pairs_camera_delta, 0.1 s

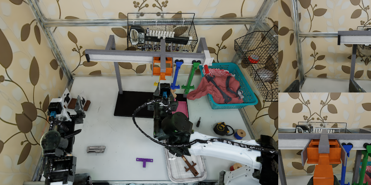R 88 -25 618, 8 -87 49, 100 5 -7, 22. L -267 27 627, -9 -89 45, 100 -7 5, 68. Camera 881, -2 -62 -78

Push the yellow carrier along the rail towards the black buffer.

R: position x=+3 y=+11 z=-6 rotation rx=-0.9 ry=+0.4 rz=+0.0 grip=-5 | L: position x=+0 y=+0 z=+0 rotation rx=+0.0 ry=+0.0 rz=+0.0 grip=-1
